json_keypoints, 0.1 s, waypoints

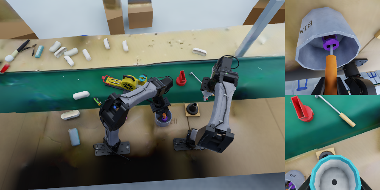R 236 -321 233, 35 -14 -93, -35 -94 1, 56. L 151 -79 113, -34 -29 -90, 28 -94 20, 18. Camera -193 49 982, 48 -1 -88, -6 -100 -2
{"right": {"points": [194.1, -304.3, 344.0, 249.0, -285.4, 232.4, 222.6, -356.7, 233.1]}, "left": {"points": [191.1, -44.4, 220.7, 156.2, -96.7, 116.8, 145.5, -61.5, 109.4]}}

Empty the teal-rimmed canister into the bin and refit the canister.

{"right": {"points": [194.8, -305.5, 344.4, 242.1, -305.0, 232.8, 230.3, -337.4, 233.0]}, "left": {"points": [187.3, -37.3, 210.2, 148.7, -90.2, 109.1, 139.1, -73.0, 105.7]}}
